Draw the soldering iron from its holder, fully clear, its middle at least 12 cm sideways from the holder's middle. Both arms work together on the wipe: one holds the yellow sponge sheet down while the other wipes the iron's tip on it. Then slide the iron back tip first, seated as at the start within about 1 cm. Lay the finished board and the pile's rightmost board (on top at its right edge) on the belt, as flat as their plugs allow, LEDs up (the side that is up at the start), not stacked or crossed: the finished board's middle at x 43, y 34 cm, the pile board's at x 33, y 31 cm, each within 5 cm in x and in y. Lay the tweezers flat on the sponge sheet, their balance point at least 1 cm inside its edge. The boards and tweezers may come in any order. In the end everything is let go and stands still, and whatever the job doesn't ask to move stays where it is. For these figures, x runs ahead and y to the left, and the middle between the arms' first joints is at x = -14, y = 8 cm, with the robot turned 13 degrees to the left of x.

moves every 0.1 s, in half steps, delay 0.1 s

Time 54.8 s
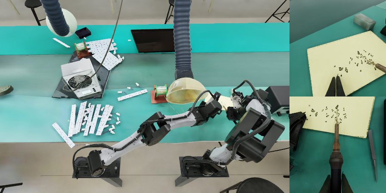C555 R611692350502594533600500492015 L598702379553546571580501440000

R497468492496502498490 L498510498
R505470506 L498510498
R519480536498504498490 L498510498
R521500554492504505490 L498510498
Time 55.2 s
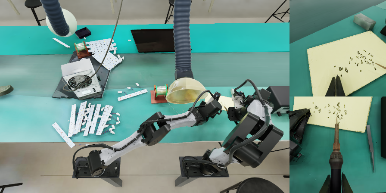C555 R610687349503594533600499492015 L598702379553546571580501440000

R524518570490504505490 L498510498
R526532572492504505490 L498510498
R521532552494504503490 L498510498
R506552526495502507490 L498510498
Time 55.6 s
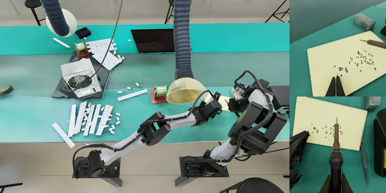C555 R614687361502595533600500493015 L598702379553546571580501440000

R486578503493500511490 L498510500
R481576492491498511490 L498510500
R479556462491498511490 L498510498
R487528445494498505490 L498510498
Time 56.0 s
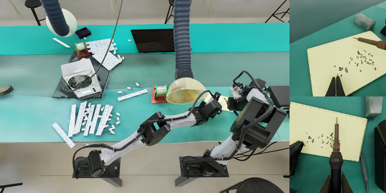C555 R615691364502594534600500493015 L598702379553546571580501440000

R484518435 L498510498
R478518428494498505490 L498510498
R474522432495496507490 L498510498
R474526434495496507490 L498510498
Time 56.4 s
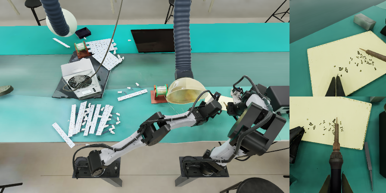C555 R613692356503594534600500492015 L598702379553546571580501440000

R472526436495496507490 L498510498
R472524436495498507490 L498510498
R482492453498496504490 L498510498
R491462471500494502490 L498510498
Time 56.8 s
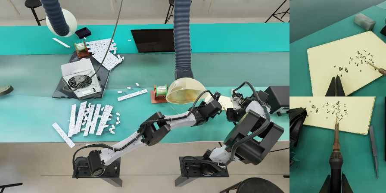C555 R610692348502594533600500493015 L598702379553546571580501440000

R499462486504494500490 L498510498
R519452486506494497490 L498510498
R526446472502494500490 L498510498
R529444467502492498490 L498510498
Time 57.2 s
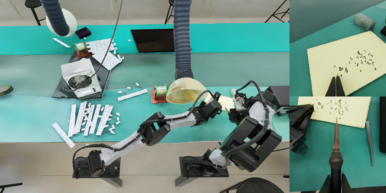C555 R610684344501594533600501493015 L598702379553546571580501440000

R539440464502488500490 L502476500502500498500
R542438454498488504490 L506444501503500494500
R546438458498488502490 L506436501503500492500
R547446464500486500490 L506426503505500490500
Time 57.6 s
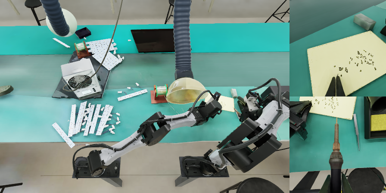C555 R616672336501595532600501494015 L598702379553546571580501440000

R540460470498488502490 L508420503505500490500
R547468468494488501490 L506414503505500490500
R557474467488488499490 L508404505507500487500
R554488469488490499490 L508400505507500485500
